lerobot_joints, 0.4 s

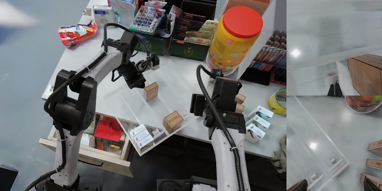R joints -10 64 44 -34 -2 -4, 295 -249 143, 59 -6 -81, -9 -100 1, 72. L joints -21 131 103 -57 27 40, 402 -29 44, -8 -45 -89, -87 -40 28, 0. Camera -21 -42 860, 42 1 -91, 2 -100 0
{"right_j1.pos": -9.9, "right_j2.pos": 64.3, "right_j3.pos": 43.9, "right_j4.pos": -33.7, "right_j5.pos": -2.0, "right_j6.pos": -4.1, "right_grip.pos": 79, "left_j1.pos": -21.0, "left_j2.pos": 131.1, "left_j3.pos": 102.9, "left_j4.pos": -56.9, "left_j5.pos": 27.4, "left_j6.pos": 40.1, "left_grip.pos": 0}

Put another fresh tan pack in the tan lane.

{"right_j1.pos": -21.2, "right_j2.pos": 63.5, "right_j3.pos": 42.4, "right_j4.pos": -34.1, "right_j5.pos": -1.5, "right_j6.pos": -4.0, "right_grip.pos": 80, "left_j1.pos": -20.5, "left_j2.pos": 133.6, "left_j3.pos": 102.2, "left_j4.pos": -57.1, "left_j5.pos": 24.0, "left_j6.pos": 40.7, "left_grip.pos": 0}
